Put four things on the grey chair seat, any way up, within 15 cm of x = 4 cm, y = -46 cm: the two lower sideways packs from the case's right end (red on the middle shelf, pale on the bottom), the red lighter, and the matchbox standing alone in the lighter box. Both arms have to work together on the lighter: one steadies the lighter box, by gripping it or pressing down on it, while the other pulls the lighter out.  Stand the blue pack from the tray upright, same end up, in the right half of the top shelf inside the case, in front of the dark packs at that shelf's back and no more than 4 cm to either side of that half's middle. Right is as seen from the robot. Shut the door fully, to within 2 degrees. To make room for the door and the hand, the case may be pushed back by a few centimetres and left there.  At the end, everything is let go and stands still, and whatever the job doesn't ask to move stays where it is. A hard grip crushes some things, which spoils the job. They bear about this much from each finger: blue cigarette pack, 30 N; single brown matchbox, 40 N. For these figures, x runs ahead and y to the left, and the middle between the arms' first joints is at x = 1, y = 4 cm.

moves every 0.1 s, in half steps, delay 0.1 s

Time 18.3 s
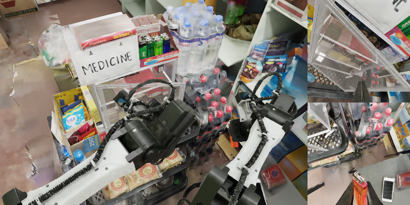C550 R566668358483584552598509517019 L493631355479539590567439542000

R559556481491520487500 L456468467514494517500
R550542488494514489500 L463454474516494509500
R552542487494514489500 L463454474517492510500
R558548485494516489500 L462460474517494512500
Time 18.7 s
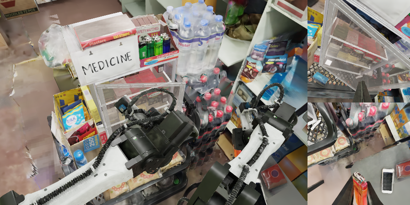C550 R571677353489588546599508508019 L490636351475540588575450543000

R562566476490520489500 L457472469514494517500
R551552486492514490500 L463462476517494512500
R551552486491514491500 L464462481517494512500
R554556483491518491500 L464470483516494514500
